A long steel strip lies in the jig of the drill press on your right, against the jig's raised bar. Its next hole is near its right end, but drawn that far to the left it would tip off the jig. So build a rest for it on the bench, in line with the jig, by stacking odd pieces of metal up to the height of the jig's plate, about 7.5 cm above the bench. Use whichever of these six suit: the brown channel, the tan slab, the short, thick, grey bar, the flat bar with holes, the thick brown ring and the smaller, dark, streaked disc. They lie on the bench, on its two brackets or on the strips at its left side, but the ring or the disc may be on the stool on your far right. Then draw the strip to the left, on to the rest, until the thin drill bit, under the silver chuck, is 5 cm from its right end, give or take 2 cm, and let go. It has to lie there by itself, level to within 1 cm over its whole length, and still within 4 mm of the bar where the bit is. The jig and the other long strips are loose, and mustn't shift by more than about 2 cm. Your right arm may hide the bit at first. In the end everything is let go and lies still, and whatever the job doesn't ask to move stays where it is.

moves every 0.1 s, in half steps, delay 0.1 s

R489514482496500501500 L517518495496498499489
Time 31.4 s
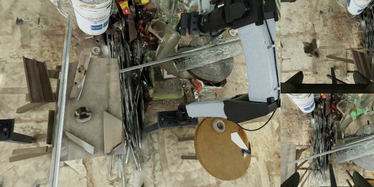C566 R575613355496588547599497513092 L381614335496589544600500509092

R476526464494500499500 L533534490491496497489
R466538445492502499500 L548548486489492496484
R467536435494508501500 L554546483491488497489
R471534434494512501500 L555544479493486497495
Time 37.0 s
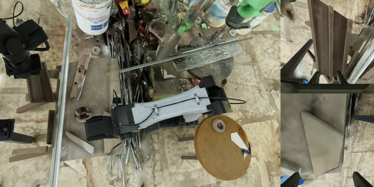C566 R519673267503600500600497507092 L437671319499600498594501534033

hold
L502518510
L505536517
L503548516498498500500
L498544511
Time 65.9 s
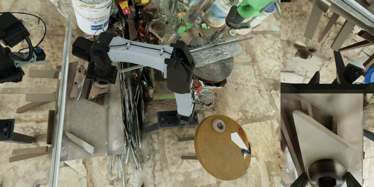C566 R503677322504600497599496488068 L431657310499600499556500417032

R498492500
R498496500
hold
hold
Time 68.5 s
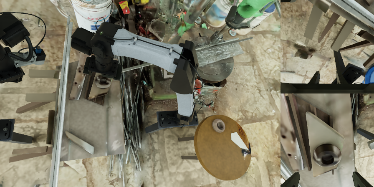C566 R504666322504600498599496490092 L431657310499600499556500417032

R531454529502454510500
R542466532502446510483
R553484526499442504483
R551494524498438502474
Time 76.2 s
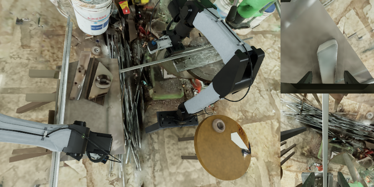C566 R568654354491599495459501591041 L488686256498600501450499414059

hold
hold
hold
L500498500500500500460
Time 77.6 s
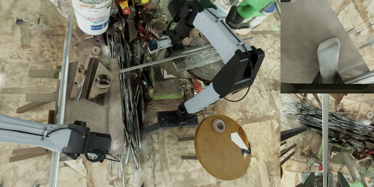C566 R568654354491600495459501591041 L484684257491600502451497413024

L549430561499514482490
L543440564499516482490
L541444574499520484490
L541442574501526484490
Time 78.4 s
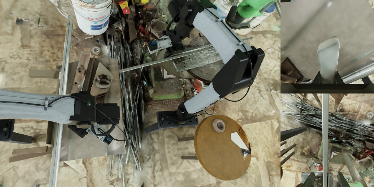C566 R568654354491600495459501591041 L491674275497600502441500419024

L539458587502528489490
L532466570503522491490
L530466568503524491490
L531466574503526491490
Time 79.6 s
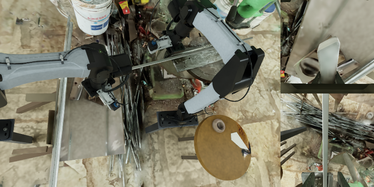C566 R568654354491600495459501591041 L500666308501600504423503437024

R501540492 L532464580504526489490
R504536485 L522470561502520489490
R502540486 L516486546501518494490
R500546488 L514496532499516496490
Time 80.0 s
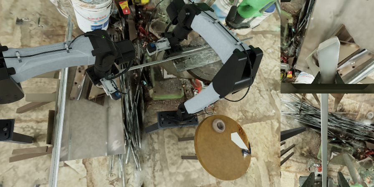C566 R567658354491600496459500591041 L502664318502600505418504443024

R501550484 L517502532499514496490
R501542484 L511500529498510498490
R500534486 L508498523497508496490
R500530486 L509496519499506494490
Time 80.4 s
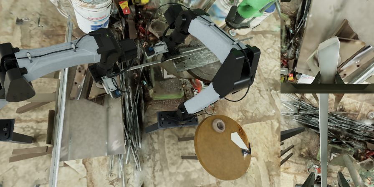C566 R568664354491600496459500591041 L503667321499600503415501448024

R500528486 L508496513499504494490
R499530484496502499500 L508500511497504496490
R498530486 L506502511
R498530486496502499500 L508504511497502496490
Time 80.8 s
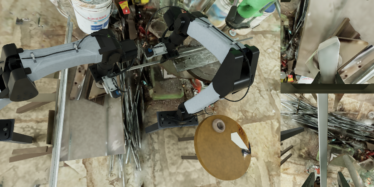C566 R567666354491600497459499591041 L503669321498600502414499449024

R498526486493502497500 L506498509
R499522484493502497500 L506494511
R500518486 L506488511499502494490
R500514486 L506486511499502494490
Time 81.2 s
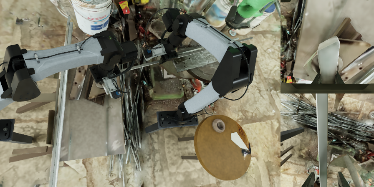C566 R567668354491600496459500591041 L503671321496600502414498449024

R500514486 L506486511499502492490
R500514486 L506484511499502492490
R500510490 L506484509499502494490
R501506496 L505486507501502494490
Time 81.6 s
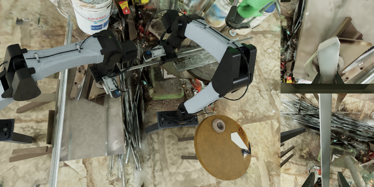C566 R567669352492599494459502591041 L504671322497600501414498449024

L504494501
L499500496
L497500496
L497500496
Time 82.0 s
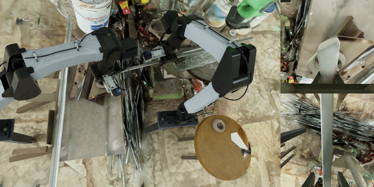C566 R567670352492599494460502591041 L504670323499600501414500450024

hold
L496500499
hold
hold
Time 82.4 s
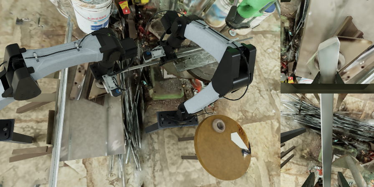C566 R567670352492599494460502591041 L504670322499600501414499450024

hold
L500494500
L502494500
L502494500
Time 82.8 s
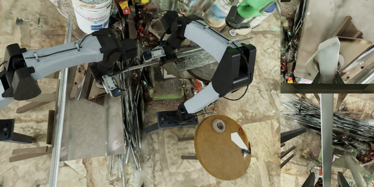C566 R567670352492599494460502591041 L504671322498600500414498450024

L502492500
L502492500
L502492500
L502494500
L502494500
L500494500
R500500500500500500460 L493498497500500500490
R500500500500500500460 L487504492498500502490
R500500500500500500485 L486510490
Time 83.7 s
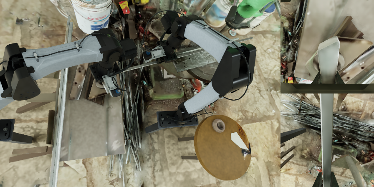C566 R567670352492599494460502592015 L503671322498600501414499450024

R500500500500500500488 L488516492
R500500500500500500488 L493512495
R500500500500500500488 L495506495
L497502496498500502527
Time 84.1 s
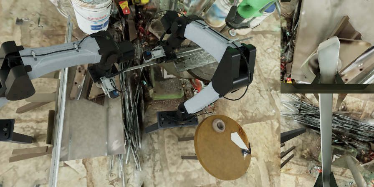C566 R567670352492600494460502592013 L502673321498600500414498450024

L498502498500500502527
L498502498500500502521
L498506498
L496512499
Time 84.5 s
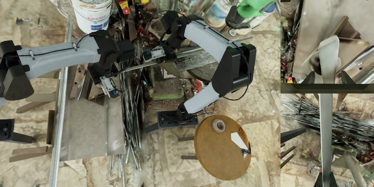C566 R567670352492600494460502592013 L502671321499600501414499450049

L498512500
L498512500
L498512500
L507494505500500500500
L516476510
L515456508505500493500
L511456504508502488500
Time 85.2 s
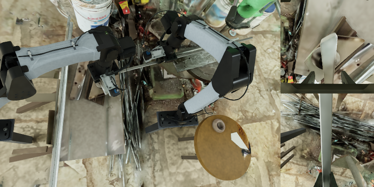C566 R567670352492600494460502592013 L503666322500600501414500450049

R489484494 L478472477505508493500
R478470490 L456466457503514495500
R459466485 L439464441502520498500
R445462489507502503490 L440472433502526500500
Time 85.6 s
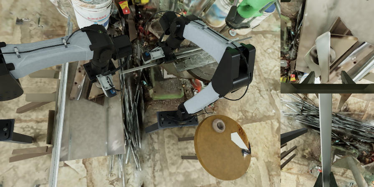C566 R566670349493599492459505591013 L498663319502600503413503451049

R438462492509502505490 L440488431500528502500
R453464498509502505490 L457498448501522504500
R451464498509502505490 L455498451500520502500
R444464493509502505490 L451498447500522502500
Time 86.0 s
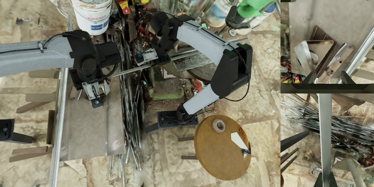C566 R558668346493599491459506591013 L489660309502600503408503461049

R433462489509502505490 L438496435501524504500
R448466494509502503490 L457492450502520500500
R448470494509502503490 L458494452502522500508
R444474491507502503490 L451498449500522502508
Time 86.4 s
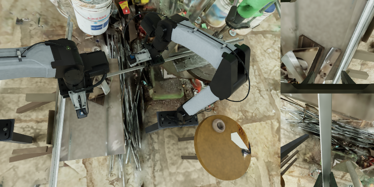C566 R549665342492599492459504591013 L481659301502600502405502470051

R435474487506502501490 L439500437499526504500
R448476494506502501490 L458498452500520502500
R448478492506502501490 L458498452500520502500
R444478491506502501490 L451502447500522502500
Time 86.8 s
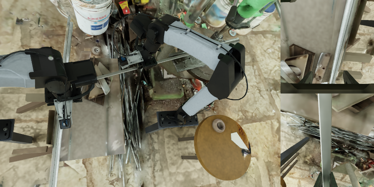C566 R541664338492599492459504591013 L473658292501600502402501480057

R435478487506502501490 L439502437501524504500
R450478492506502501490 L456500453500520502500
R450480492507502503490 L454500455500518502500
R444480491506502501490 L445506448499520504500
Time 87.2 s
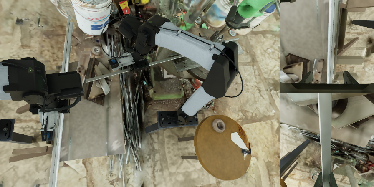C566 R532664334492599492459504591013 L465657284501600502400501490057

R433482485506500501490 L437504438499524504500
R448482492506502501490 L454502453499518504500
R443482489506502501490 L459504462499514504500
R433480485507500503490 L460508464499514506500
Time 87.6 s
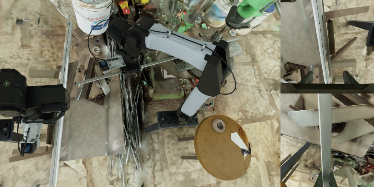C566 R524664330493599492458504591013 L458657276502600502400502500057

R432480483507500503490 L460508466499512506500
R430482479506500501490 L474506478499508504500
R423482478507500503490 L484508490
R430482481507500503490 L489508494
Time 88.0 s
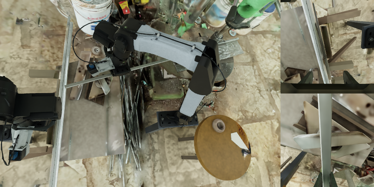C566 R513664326493599492458504591013 L454656272501600502400501506057

R432488479507500503490 L489508494
R432490483507500503490 L489508496
R443490487507500503490 L489508496
R449494488507500503490 L491506495
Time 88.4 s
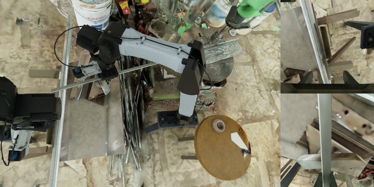C566 R503665321493600493458504591013 L453657272500600502400500506057

R454494492505500503490 L495504497
R456494493505500503490
R463492494
R469490495
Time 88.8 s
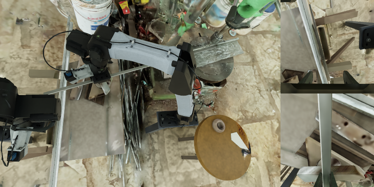C566 R497667318494600494458503591013 L452657271499600502400499507057

R471488497505500505490
R471488497503500506490
R473488496
R473490496
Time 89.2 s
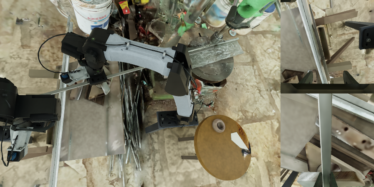C566 R494668317495600494458503591013 L452657271499600502400499507057

R473488496
R477486498
R482484499
R484482501
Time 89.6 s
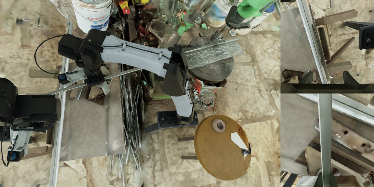C566 R493669317495600495458503591013 L452657271499600502400499507057

R486482500
R490486500
R494492499
R496494499
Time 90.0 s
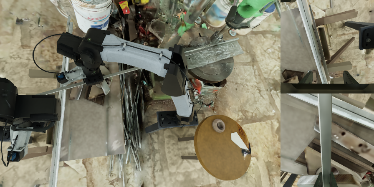C566 R491667317494600496459501591013 L452657271499600501400499507057

R496496499
hold
hold
hold
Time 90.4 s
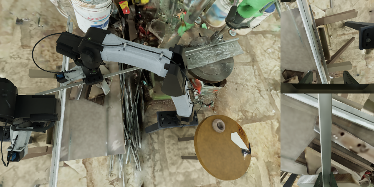C566 R491667317493600496459501591013 L452657271499600501400499507057

hold
R502510498
R504520497
R509528494
R515534491
R515522491
R513510494
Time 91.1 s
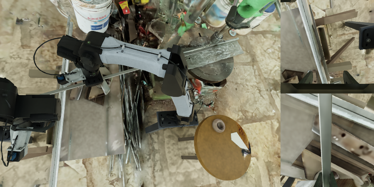C566 R491670317493600497459500591013 L452657271499600501400499507057

R513510494498498498527
R513510494498498498527
R515508493498500498520
R517508495
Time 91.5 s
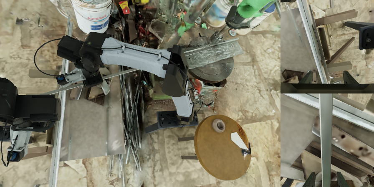C566 R491671317492600497457499591039 L452657271499600501400499507057

R512500496
R504490499
R500486502
R500490502
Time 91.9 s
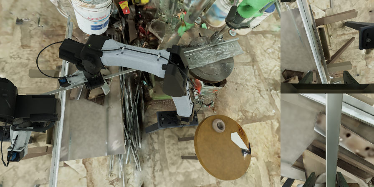C566 R492672316494600496457501590039 L452657271499600501400499507057

R493482505
R485472507
R481450509
R479442510
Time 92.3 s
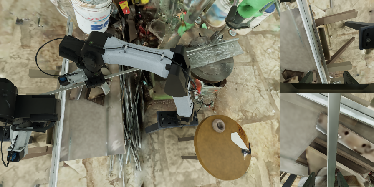C566 R492667316493600496457500590039 L452657271499600501400499507057

R500446514
R515448518
R519458519
R516460524
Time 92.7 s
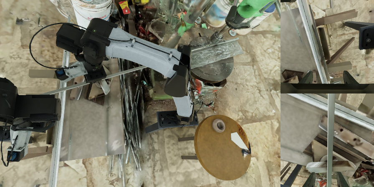C566 R493655316493600496457500590039 L452657271499600501400499507057

R508472523
R503482518
R498488512
R500490510
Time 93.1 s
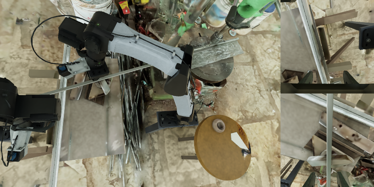C566 R495652317493600496458501591039 L452657271499600501400499507057

R500490510
R500490510
R498490511
R497494507
hold
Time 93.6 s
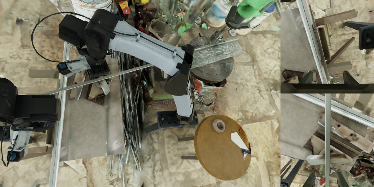C566 R495651319492600496458500591039 L452657271499600501400499507057

R500504500
R500504500
R500504500
R500504500
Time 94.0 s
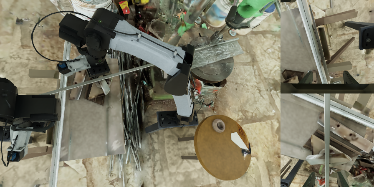C566 R495651319492600496458500591039 L452657271499600501400499507057

hold
R500504500
hold
R500504500
